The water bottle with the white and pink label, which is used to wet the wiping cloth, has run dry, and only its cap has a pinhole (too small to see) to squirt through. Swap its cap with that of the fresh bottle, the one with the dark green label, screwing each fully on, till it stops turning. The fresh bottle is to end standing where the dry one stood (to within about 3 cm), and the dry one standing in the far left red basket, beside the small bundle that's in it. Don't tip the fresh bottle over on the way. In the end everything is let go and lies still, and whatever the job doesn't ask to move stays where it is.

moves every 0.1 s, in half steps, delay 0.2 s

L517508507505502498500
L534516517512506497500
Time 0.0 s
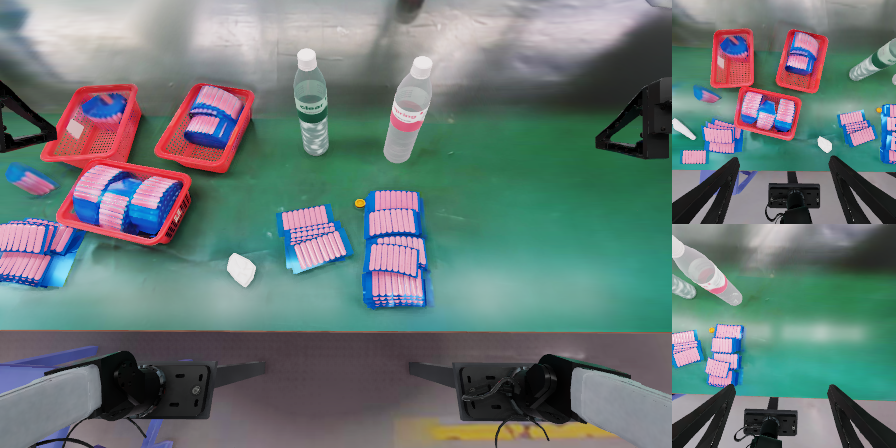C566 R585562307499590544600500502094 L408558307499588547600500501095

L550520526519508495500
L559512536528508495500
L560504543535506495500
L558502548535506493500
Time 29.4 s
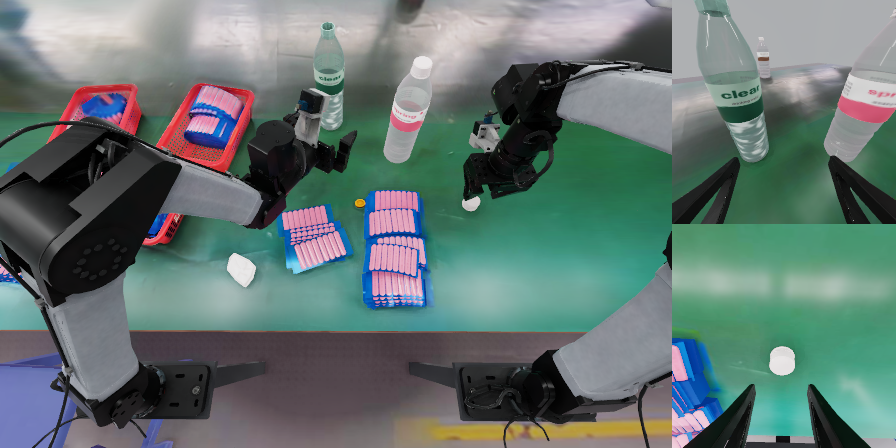C566 R571623324501600496600500504054 L501610358555516582583500444094

R498492504 L551460456509514493500
L541462465509510493500
L531464472509508493500
L525466476509506495500
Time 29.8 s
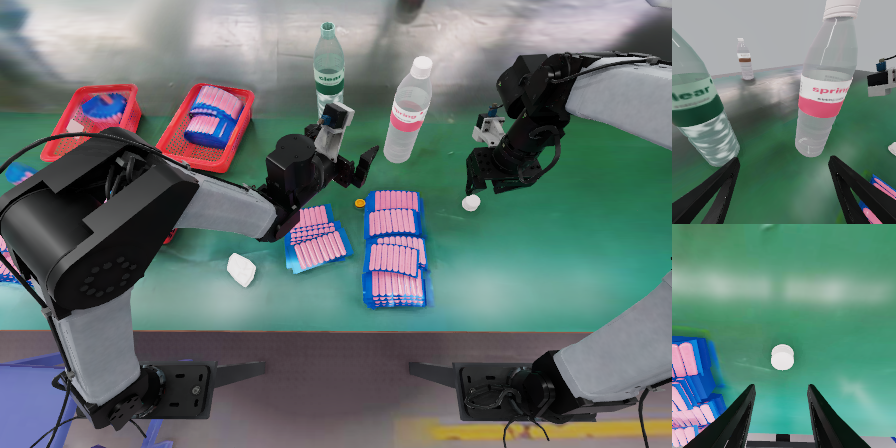C566 R571621325501600498600500504054 L510609351562516577578500437094

L522468479507506494500
L519470482507504494500
L518472484507504494500
L518472484507504494500
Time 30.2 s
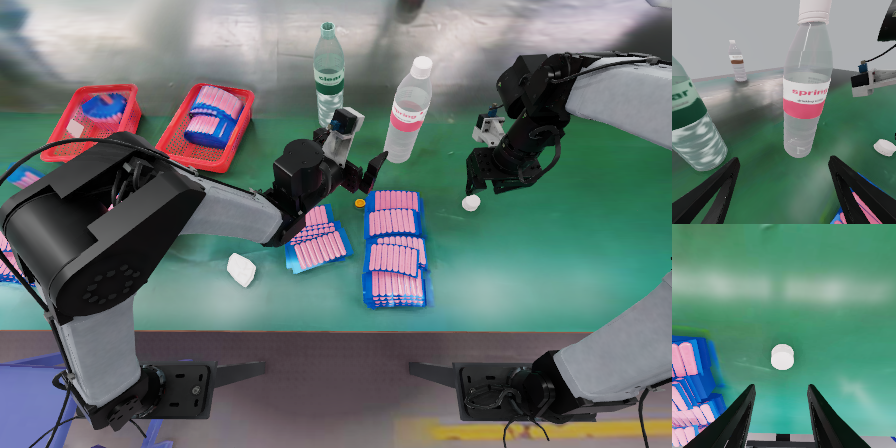C566 R571621325501600498600500504054 L514609348565515575576500435094

L519474486507504494500
L519474486507504494500
L514476488506504496500
L509476493506502496500
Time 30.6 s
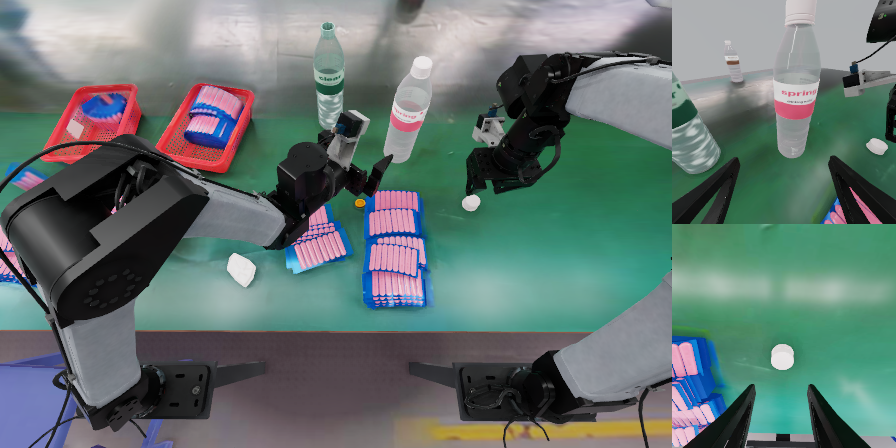C566 R571621325501600498600500504054 L516609346566514574574500433094

L506476496506502496500
L505476498506500496500
L506476496506500496500
L506476496506500496500
L505476498506500496500
L502478501506500496500
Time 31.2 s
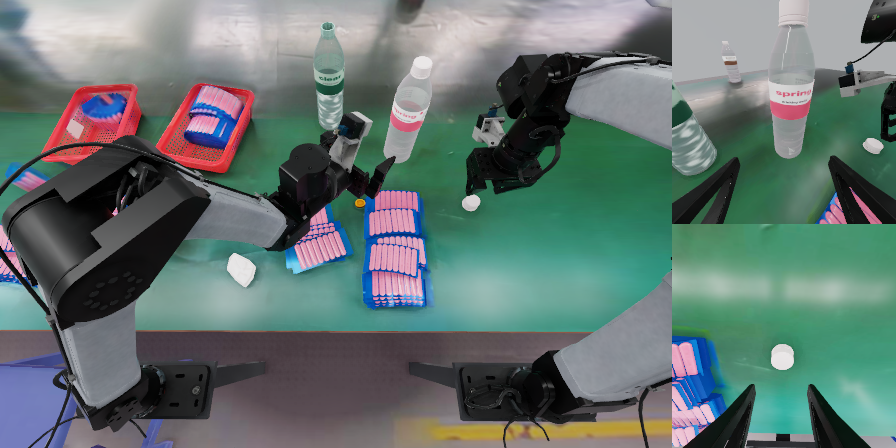C566 R571621325501600498600500504054 L517609345567514573574500432094

L499480502
L499484502
L499486502
L499490502
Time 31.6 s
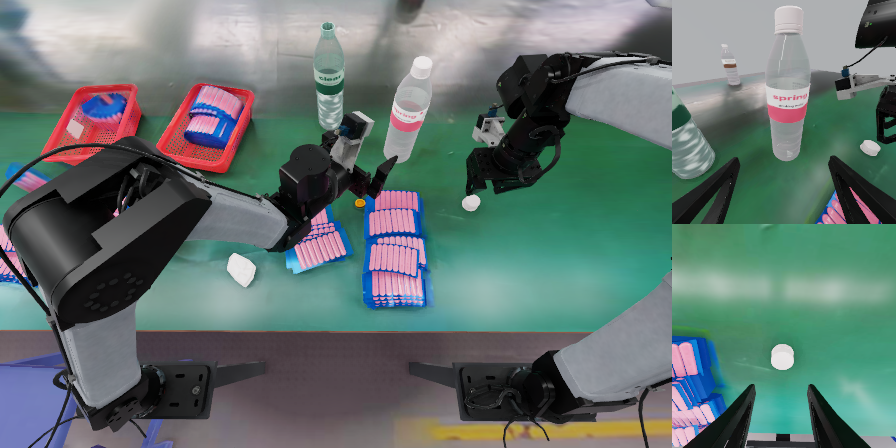C566 R571621325501600498600500504054 L518607345567512573573500432094

L499490502
L499492502
L499496502
hold
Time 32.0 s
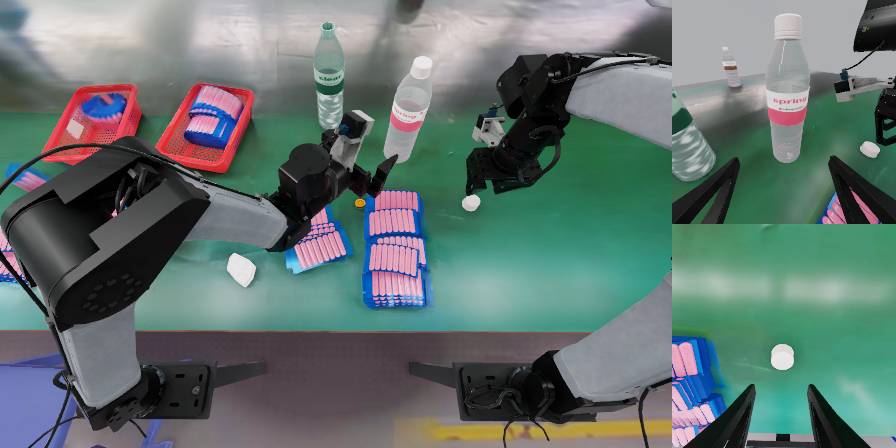C566 R571621325501600498600500504054 L518606345568511573573500432094

hold
hold
L521498518
L542494533
L561502552
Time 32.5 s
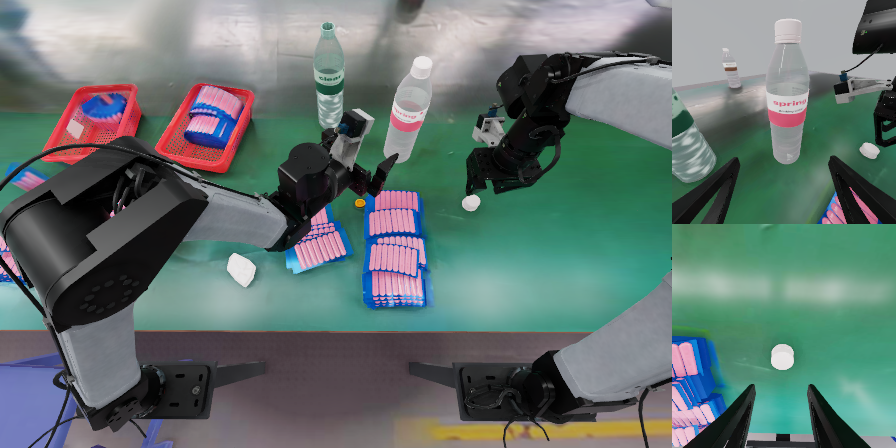C566 R571621325501600498600500504054 L518605345568510573573500432094

L563540551492502508500
L553584544483502515500
L540602534480500517500
L529592523482500516500
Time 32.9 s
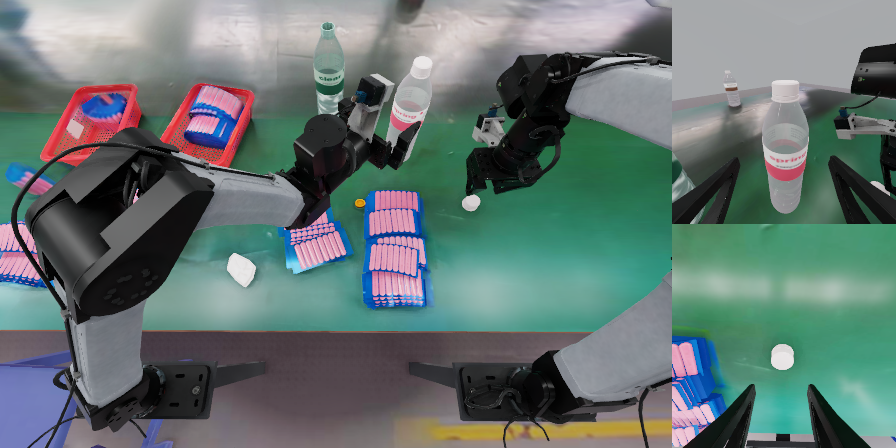C566 R571621325501600498600500504054 L527594353568500573573501432094

L525578519486500513500
L522570516486502512500
L522570516486502512500
L519572512486502512500
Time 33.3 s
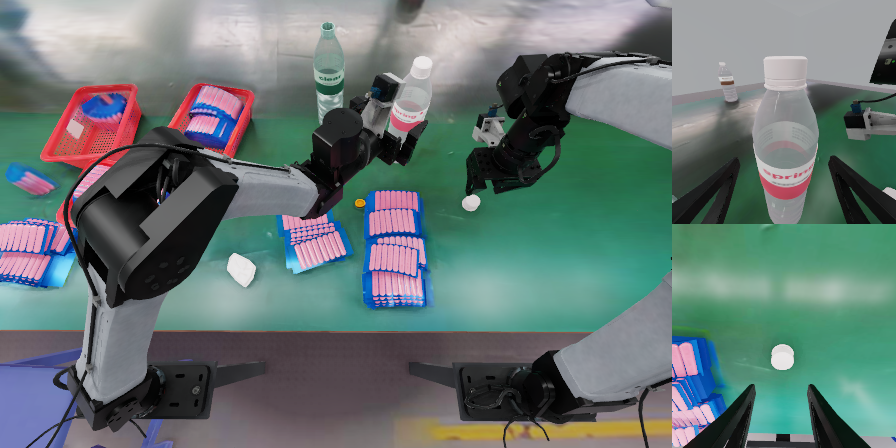C566 R571621325501600498600500504054 L532598358568503573573501432094

L517574511486500512500
L515576511486500512500
L517574511486500512500
L516572509487502510500
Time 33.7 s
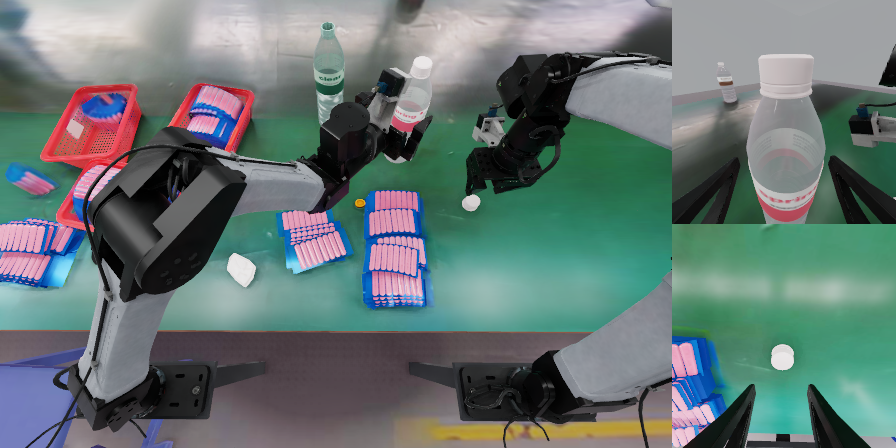C566 R571621325501600498600500504054 L534598360568504573573501432094

L511570505489502511500
L508570501487502510500
L504570500487500510500
L504568500489500511500
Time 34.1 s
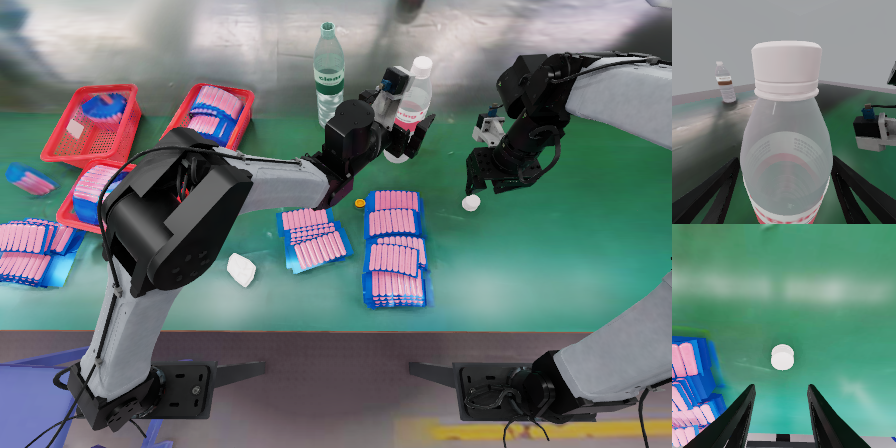C566 R571621325501600498600500504054 L535599362568504573573501432094

L504566500489500511500
L504566500489500511500
L503562497489500511500
L502540496492500508500
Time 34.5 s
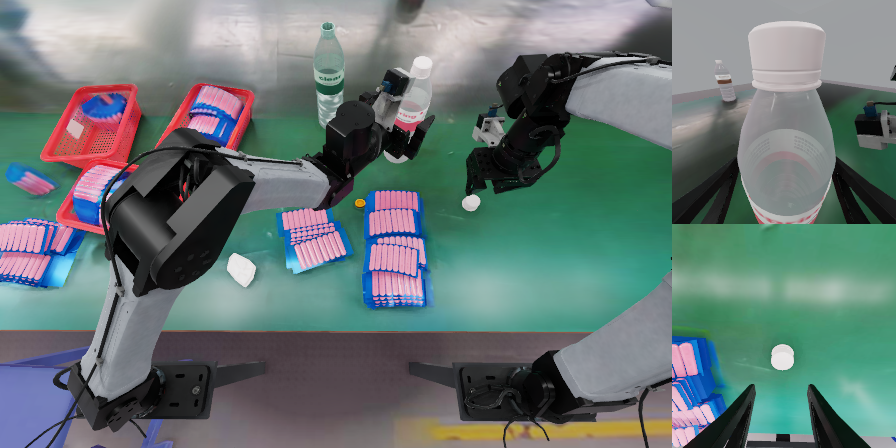C566 R571621325501600498600500504054 L535602362568507573573501432094

L502514496
hold
L499494502
L499494502
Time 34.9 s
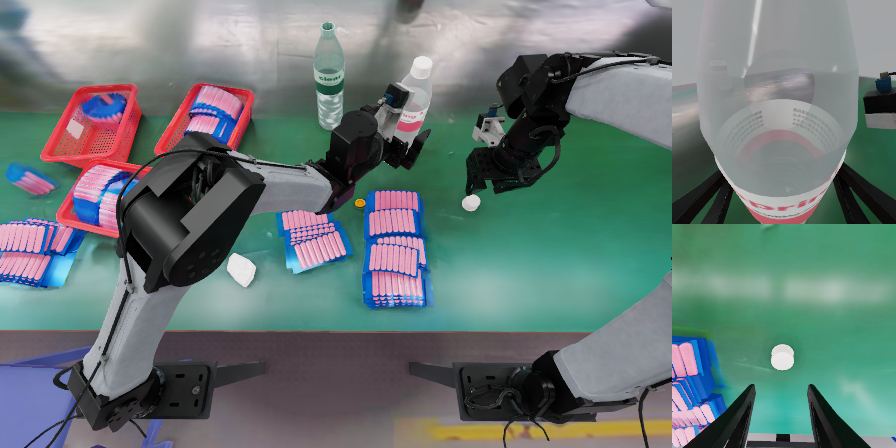C566 R571621325501600498600500504054 L536608361568512572573501431094

L499494502
L499494502
L499494502
L499494502
L499494502
L499494502
L499494502
L499494502501500498460
L499494502501500498460
L500494500501500498460
L500494500501502498460
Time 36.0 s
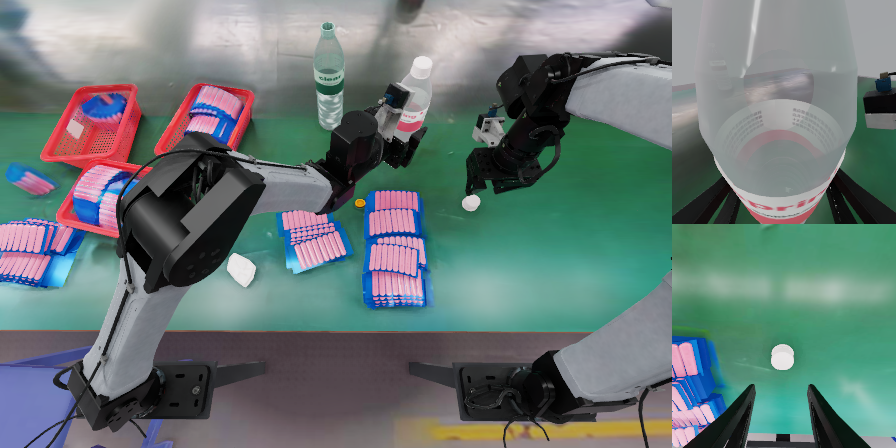C566 R571621325501600498600500504054 L536608362568512572573501432068

L500496500501502498460
L500496500501502498460
L500496500501502498460
R500476500504508502500 L503470499
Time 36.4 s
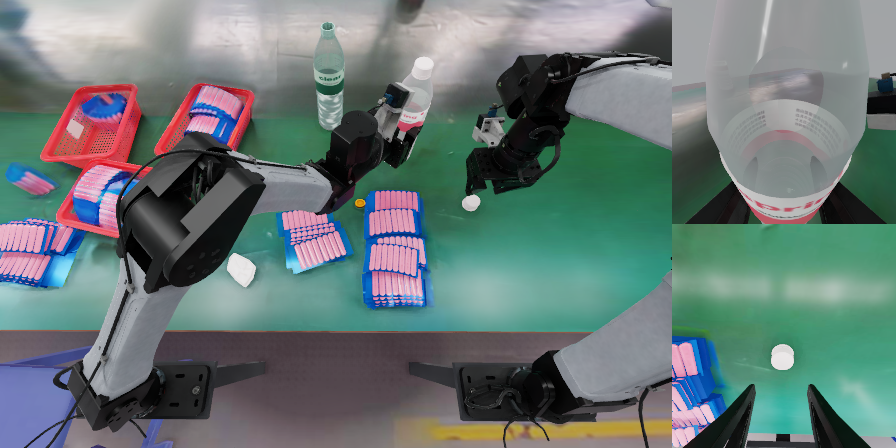C566 R571621325501600498600500504054 L536608362568512573573501432056

R497452501509516504500 L503446499
R495414502517530507500 L497418486506502500490
R492376503523540508500 L494394474514504504490
R492354509528544510500 L487394460524504506490
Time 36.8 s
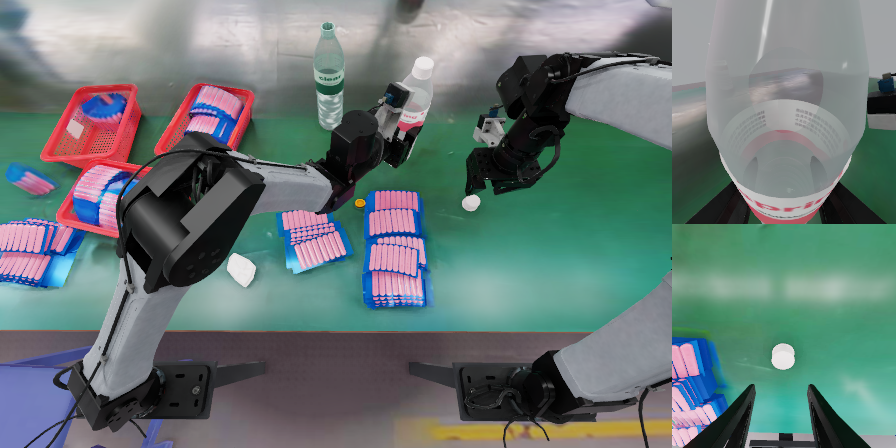C566 R570620324499600498600500499054 L536608362567514572573501432056

R492356508528544510500 L485396453537506505490
R494384500520538509500 L490404452540506502490
R495396491516536509500 L491412450546506500490
R494394493517536507500 L491408450548506499490
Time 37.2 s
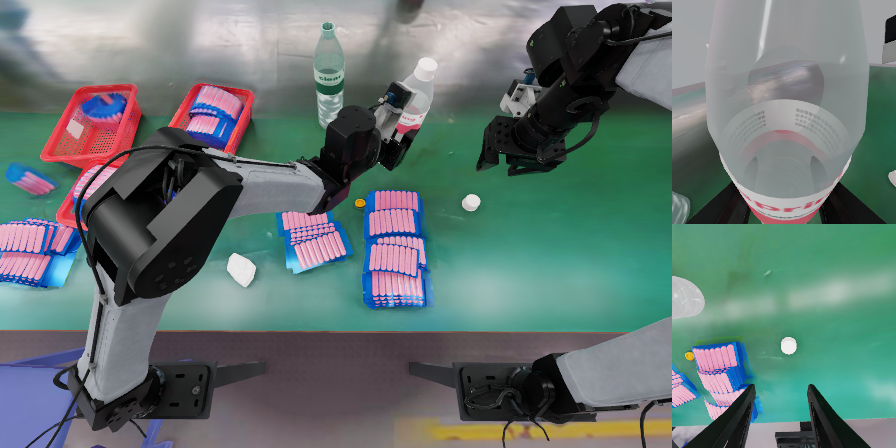C566 R569601327496599512598506479054 L533606356568518571571511430056

R496394494518534508500 L488398456550506495490
R493384495523536508500 L489404459548504494490
R488382493525538508500 L490412463546504494490
R487396495521534507500 L492414468541504491490
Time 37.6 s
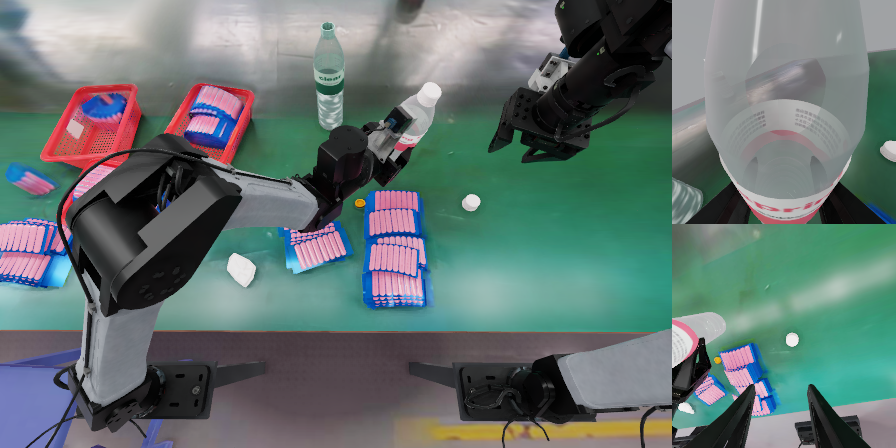C566 R569592327496599516593510465054 L531608350569515570567523429056

R473400493523536508500 L493422475533502488490
R464402493522540509500 L494432478527500488490
R471422492519534506500 L496432483523500486490
R459426494514528508500 L497440486520500484490
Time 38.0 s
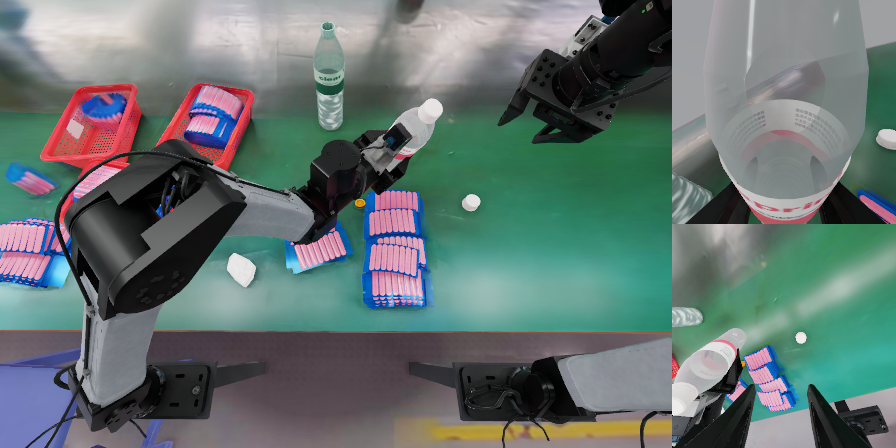C566 R564578328495597526584518450054 L530608346571510570564533430056

R450436494509524510500 L498446488517500485490
R432436497505520513500 L498454488517500485490
R423458502502518512500 L498454488517500485490
R426480499497518512500 L499452491517500485490
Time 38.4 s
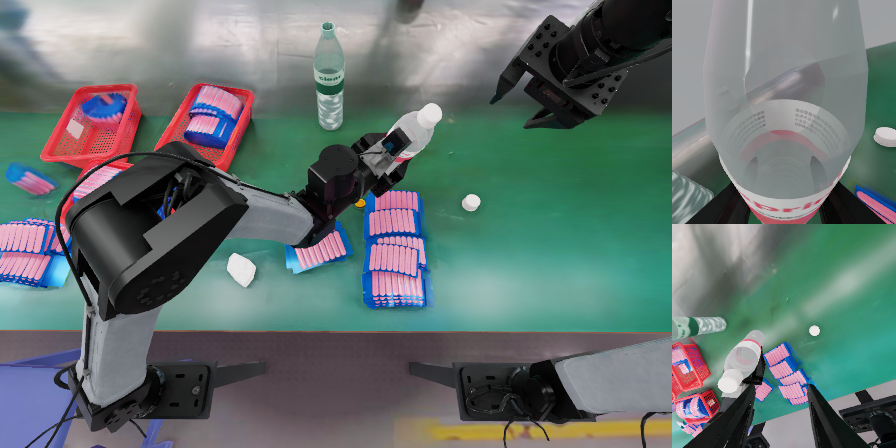C566 R557570328493595531578525443054 L530608345571509570564534431056

R436490497496516509500 L499454491514498487490
R449486498499516508500 L499456493514498488490
R464480502504514506500 L500458494514498488490
R471480501504510506500 L499458493514500488490
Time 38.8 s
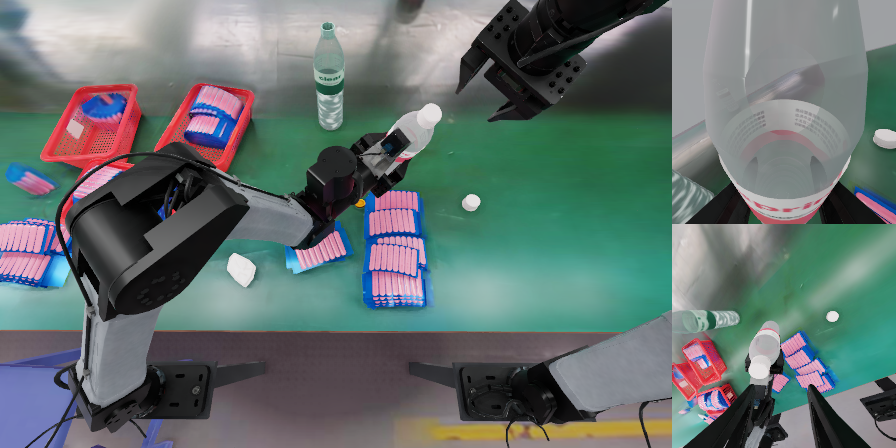C566 R544568328489595529573528438054 L530607344572507570564534431056

R476482501505508504500 L498460495514498488490
R477482503505506504500 L498464499511498489490
R479484504506506502500 L500468500508498491490
R481484503506504502500 L499474502507500494490
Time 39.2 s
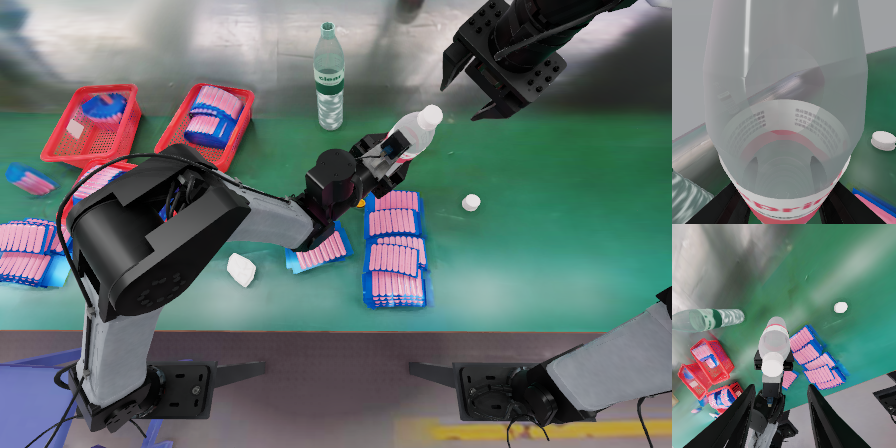C566 R538567328487595529569530434054 L530605343572503570565535432056

R481484503506504502500 L499484502
R481484503506504502500 L500490500
R484484502506504502500 L500494500
R490486502 L500496500
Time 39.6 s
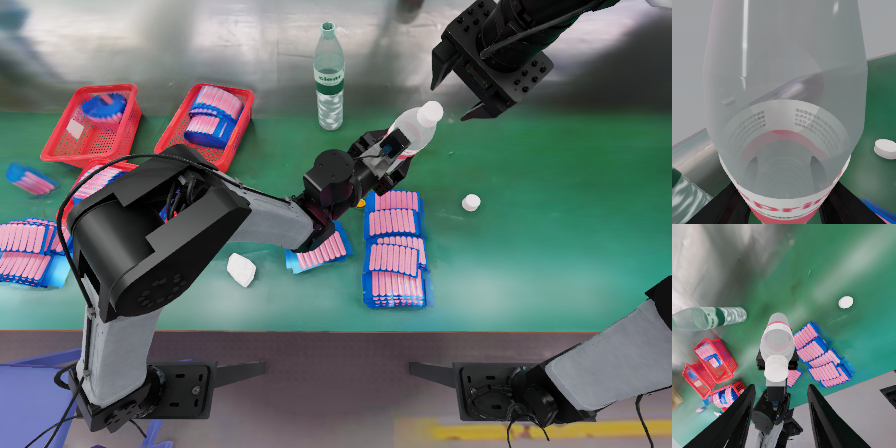C566 R535567329486595529567531433054 L530602343571499570566535433056

R497484503 L500496500
R498484504 L500496500
R498484504 L499496502
R499486502 L499496502
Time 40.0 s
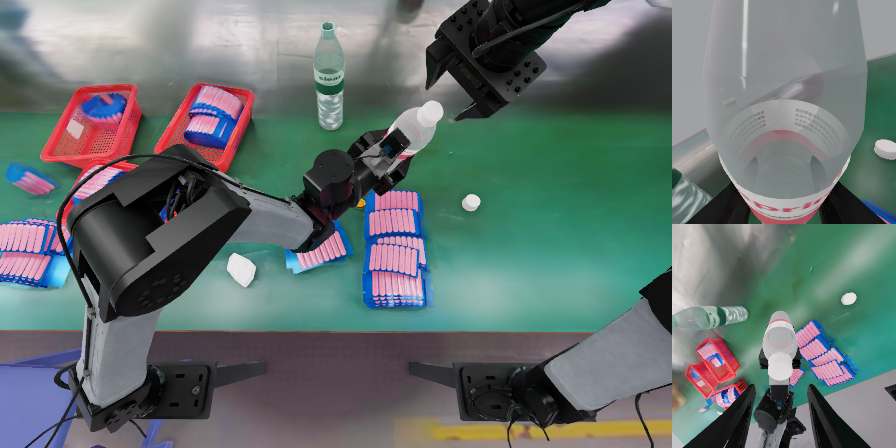C566 R534567329486595529566531432054 L530602343571499570566535433056

R499488502 L499496502
R500492500 L499496502
R502492501 L499496502
R504494502
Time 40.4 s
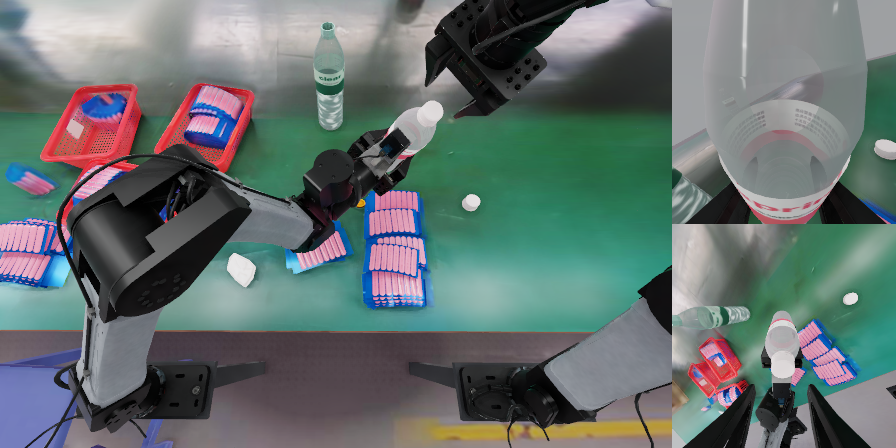C566 R534566329485594530566532432054 L530602343571499570566535433056

R504496502
hold
hold
hold
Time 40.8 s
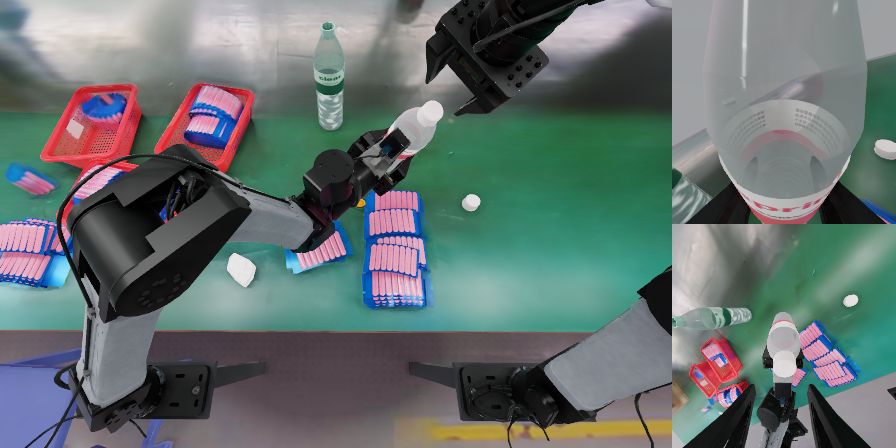C566 R534565329486594531566532433054 L530602343571499570566535433056

hold
hold
hold
hold
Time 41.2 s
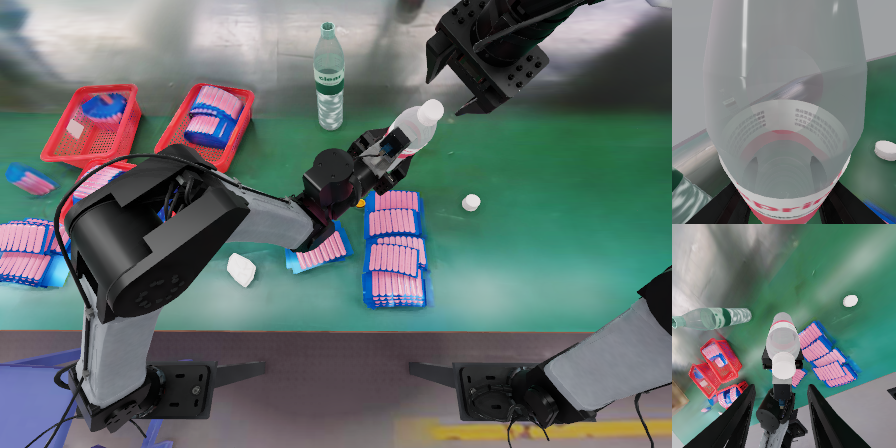C566 R534565329486594531566532433054 L530602343571499570566535433056

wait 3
R497512501
R496524505502500501500
R492534508
R491526511507500503500
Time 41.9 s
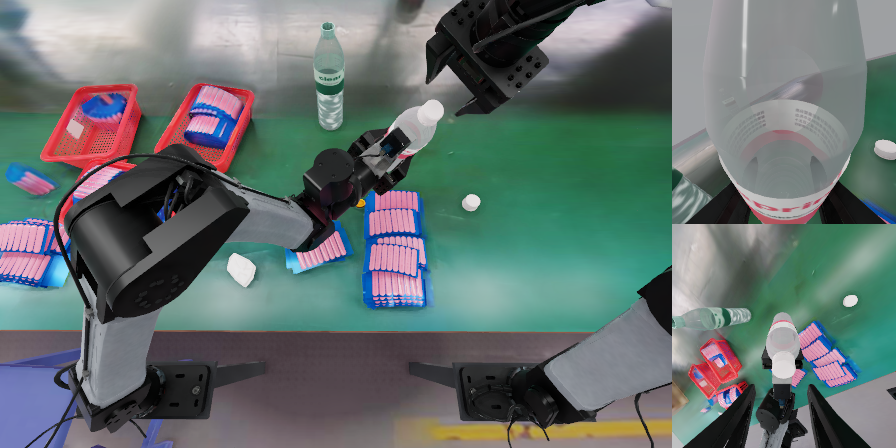C566 R534566329487594530567531432054 L530602343571499570566535433056

R490510513513500505500
R490500513515500506500
R488498512513498505500
R490498513512498503500
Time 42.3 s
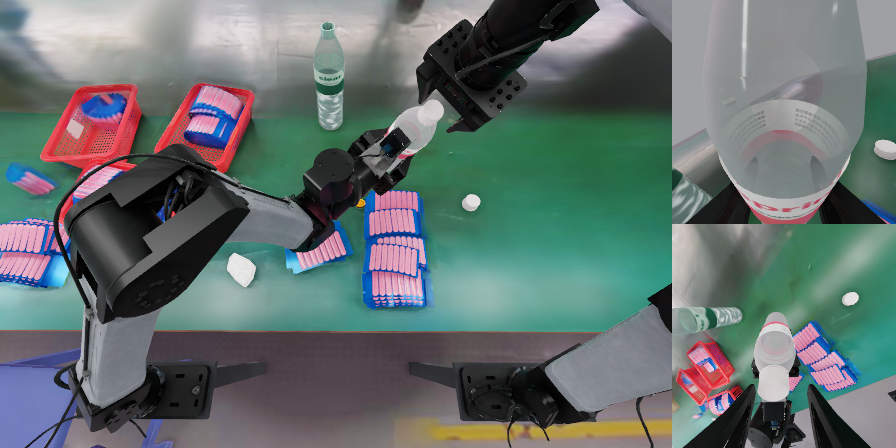C566 R534574329488595528567529431054 L530602343571499570566535433056

R491504511510498502500
R492506509507500503500
R493502506507500503500
R493492506507500503500
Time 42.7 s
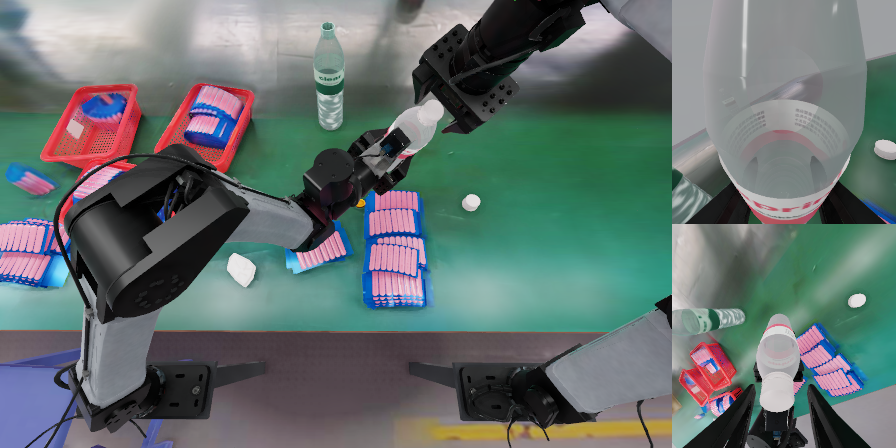C566 R533576331487594530567531432054 L530602343571499570566535433056

R495488502507500503500
R496488500507500503500
R496488500506498502500
R496488500506498502500
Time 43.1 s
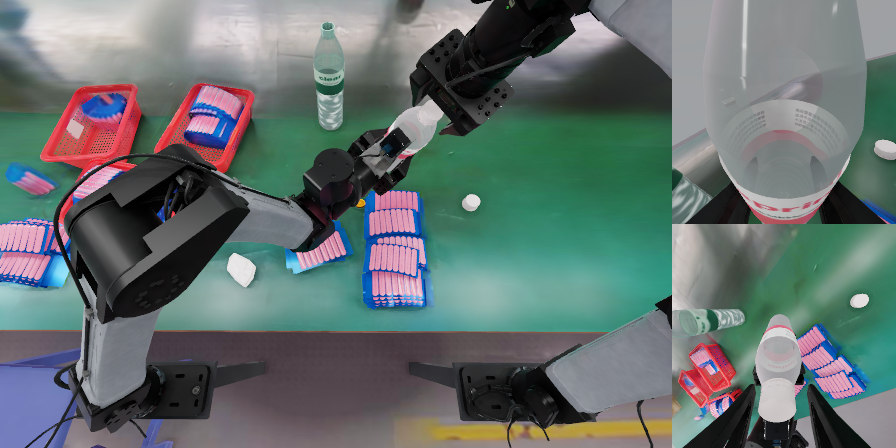C566 R533577332487594531566531432054 L530602343571499570566535433056

R498490499
R498492499
R500496500
hold
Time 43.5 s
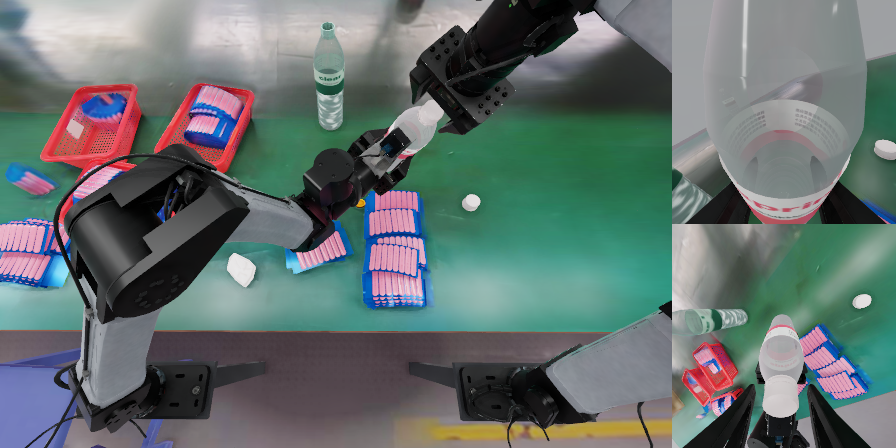C566 R532575332486593533566534433054 L530602343571499570566535433056

R500504500
R500504500
R500504500
R500504500
hold
R500504500
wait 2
R498502499500500500460
R498502499500500500460
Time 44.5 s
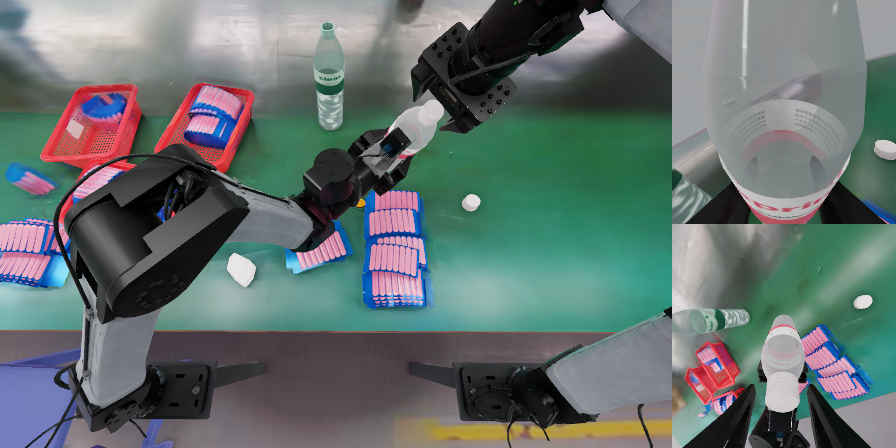C566 R532575332486593534566534433054 L530602343572499570566535433056

R498502499500500500464
R498500499500500500471
R498500499506462485471
R498500499513422469471
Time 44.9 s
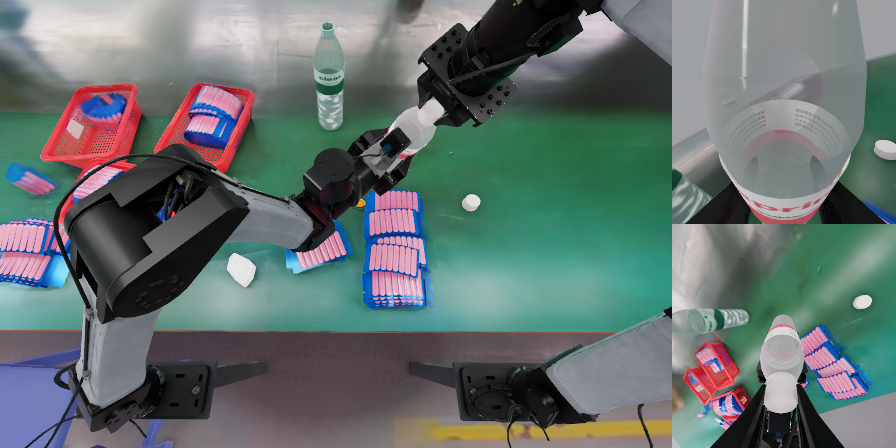C566 R532575331486593533566534433030 L530602343571499570566535433056

R498500499519388456490
R498500499522370448490
R498500499523360447490
R498500499523358445490
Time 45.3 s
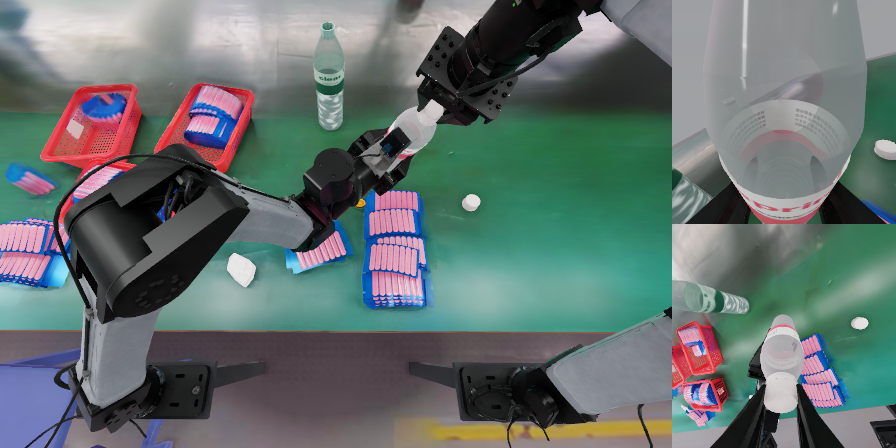C566 R532575332486593533591525468030 L530602343571500570566535433056

R498500499523356445490
R498500499523356445490
R500490496518390458490
R501478492512424472490
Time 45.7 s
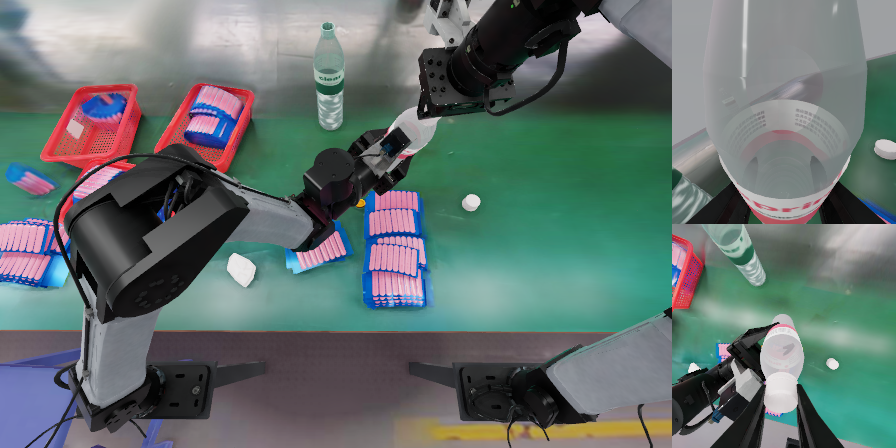C566 R533575331487593534596504527030 L530602344571500570566535433056

R502466486508448482490 L500496500
R503454482505460487490 L500494500
R506454481504468491490
R505460483503474493490
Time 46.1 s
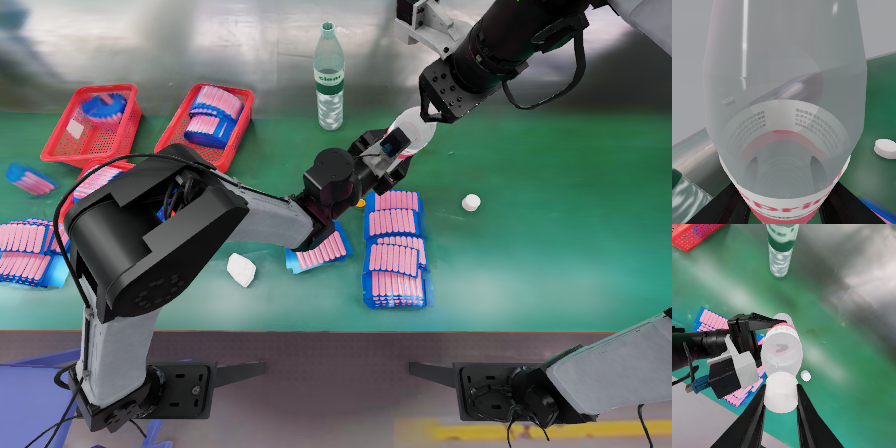C566 R533573331487593534577488562030 L530602344571500570566535433056

R504478484499482493490
R505490489497490497490
R503498493496494498490
hold
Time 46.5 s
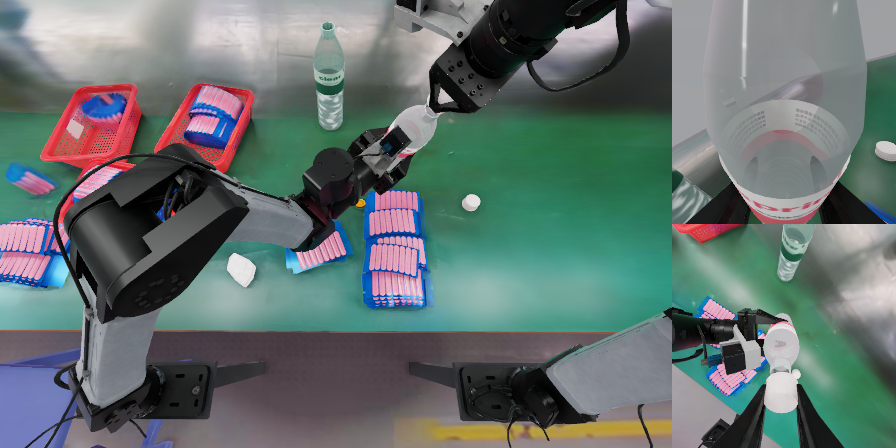C566 R534567329486593535568483571030 L530602344572499570566535433056

hold
L500504500
hold
hold
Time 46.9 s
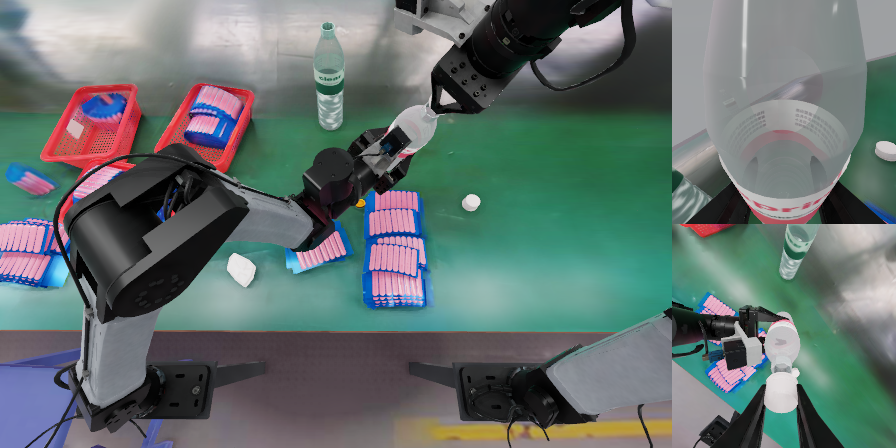C566 R534567328487593534567483572030 L530602344572499570566535433056

hold
R497502503
R495502502
R497502501
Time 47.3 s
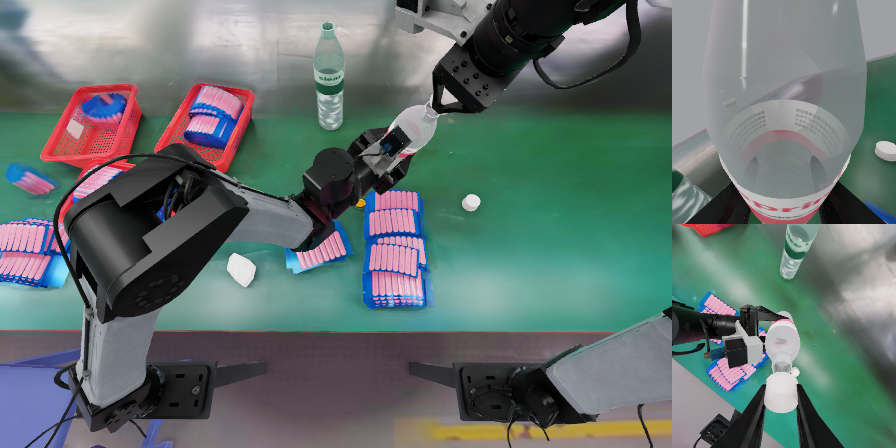C566 R534566328486593534567483572030 L530602344572499570566535433056

hold
hold
hold
hold
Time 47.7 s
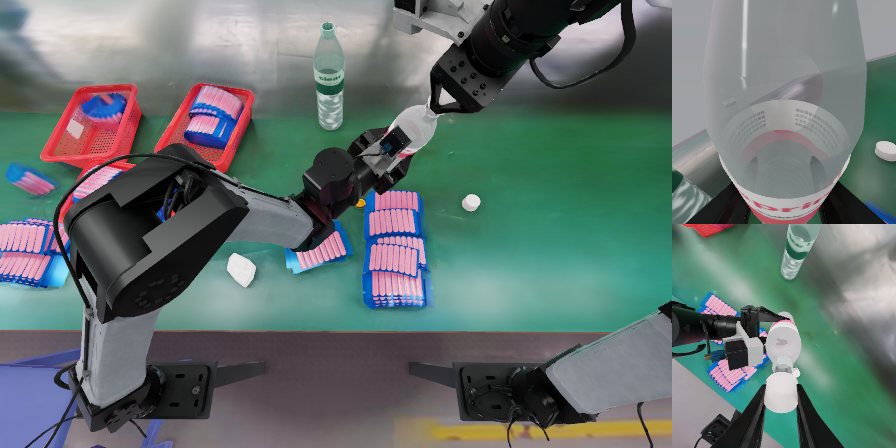C566 R534567328486593534567484573030 L530602344572499570566535433056

R524502490499512502507 L500504500497500501507
R546506483497522503500
R572506474496534505500
R586492471501540507500
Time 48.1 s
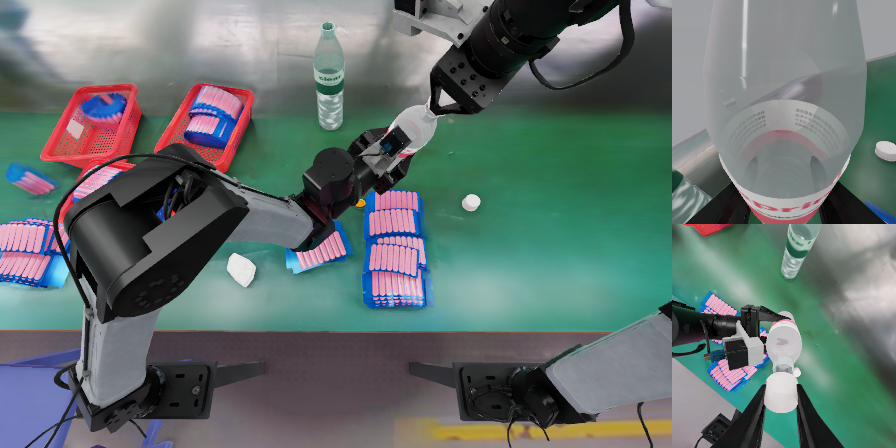C566 R536569327488594531569486571030 L530602344572499570566535433057

R572484474506536507500
R569490475506538507500
R571502476503540508500
R560506482502536505500
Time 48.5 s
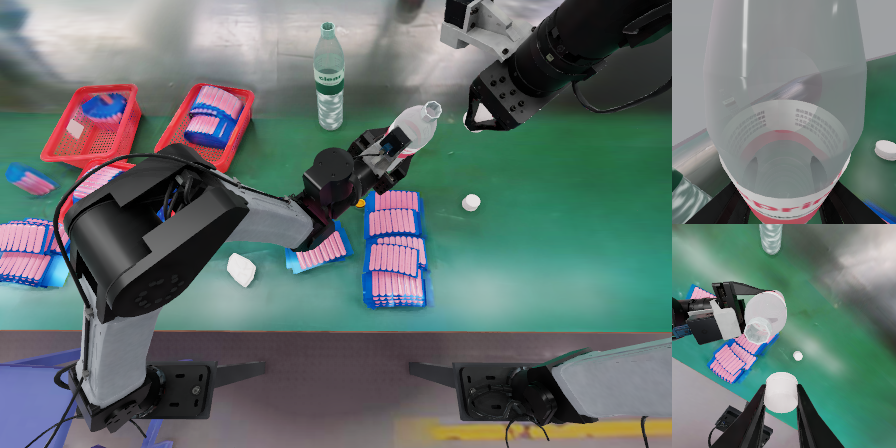C566 R547570323491595530580488559030 L530602344572499570566535433057

R562512483502540505500
R559520484504542506500
R560544482496540505500 L498496499
R558554486492536503500 L498496499
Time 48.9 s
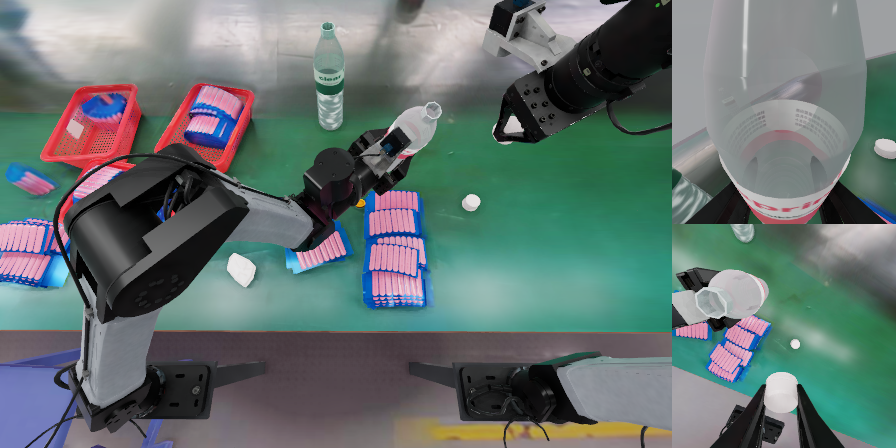C566 R557573319495595529590492544030 L530602344572500570565535433057

R548560490490528502500 L498496499
R533570494489522500500 L498496499
R524574495491520501500 L500496500
R515578500491518501500
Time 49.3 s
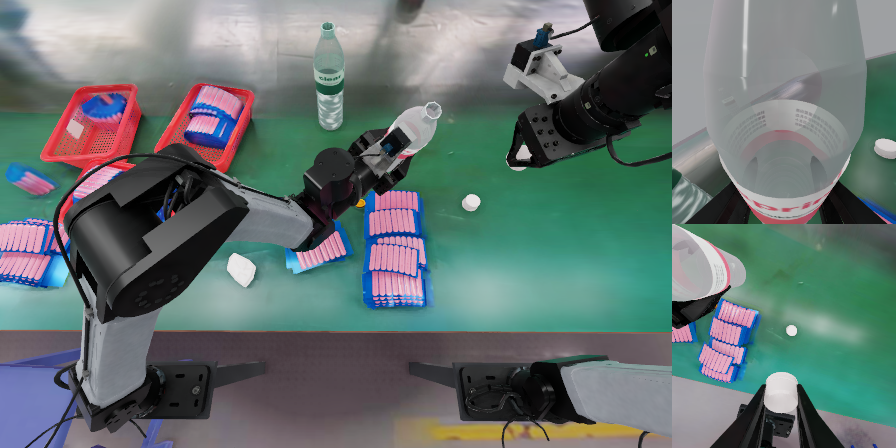C566 R566585315499598520596496527030 L530602344572500570565535433057

R512554503496514500500
R512558507496514500500
R512568507493516501500
R514590502487518501500
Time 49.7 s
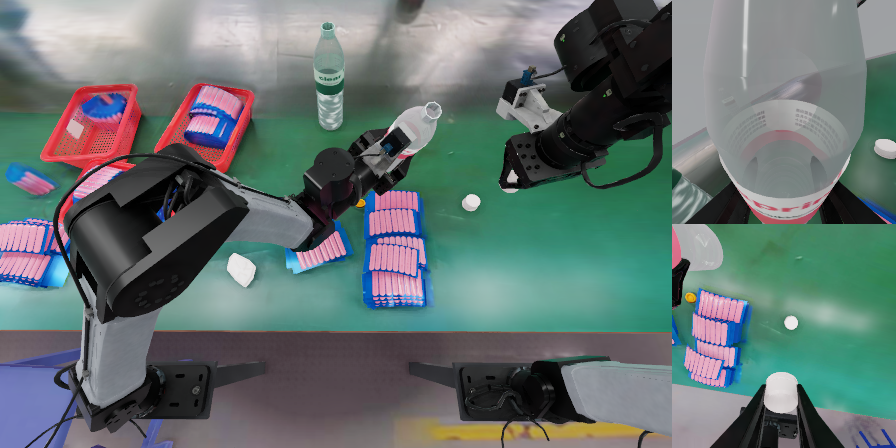C566 R568594314500599515598497521030 L530602344572500570565535433057

R510570502489514500500
R509568504489514500500
R509570504491516501500
R513588499487518501500
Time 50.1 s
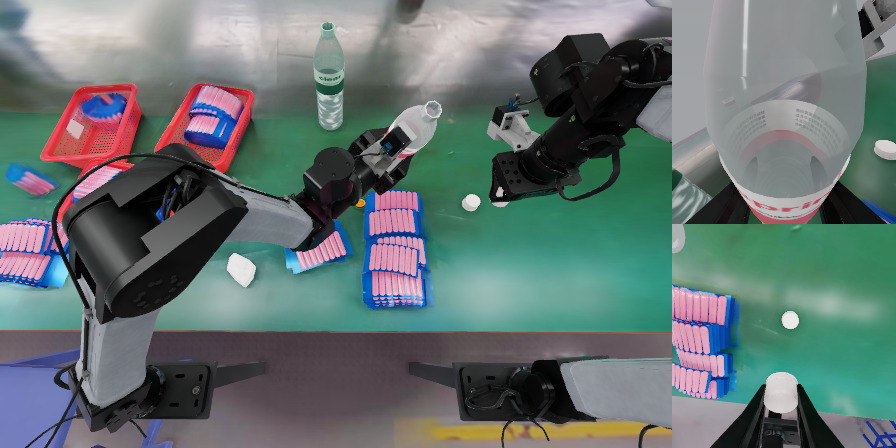C566 R569605313500600508599499516030 L530602344572500570566535433057

R510570496487514499500
R509564499492512499500
R506556502496510498500
R507562499494510500500
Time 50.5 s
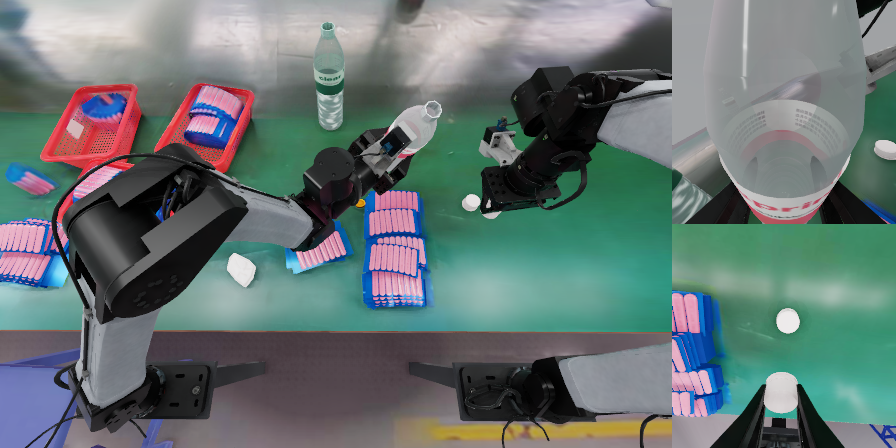C566 R570617313500600501600500510030 L530602344572500570566535433057

R509560495492510499500
R508544497496508500500
R505534498498506499500
R503530497
